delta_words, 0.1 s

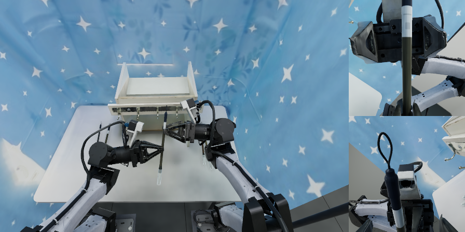R -24 484 352, -99 -11 0, -8 70 71, 67. L -48 532 304, 99 -12 10, 0 -65 -76, 10. Camera 849, 0 76 65, 100 -1 0

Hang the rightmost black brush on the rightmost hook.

R left 6 up 6 near 3 tipaway 4 cw 1 tipleft 1 close 1 L close 10
